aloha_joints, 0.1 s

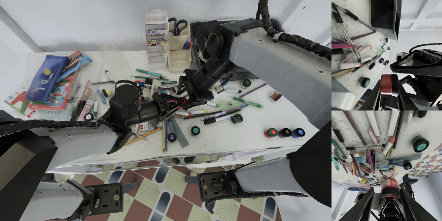R joints 13 94 73 -69 -27 91, 267 -93 126, -9 44 -89, -98 -20 0, 55. L joints -35 96 27 52 38 -81, 258 -80 117, 27 -94 -22, 8 -21 97, 30. Camera 47 -2 564, 39 -7 -92, -10 -99 3
[-0.618, 1.670, 0.472, 0.911, 0.656, -1.412, 0.32, 0.224, 1.642, 1.278, -1.200, -0.470, 1.590, 0.59]

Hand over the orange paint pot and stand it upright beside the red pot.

[-0.618, 1.670, 0.472, 0.911, 0.656, -1.412, 0.24, 0.221, 1.638, 1.250, -1.192, -0.470, 1.587, 0.60]
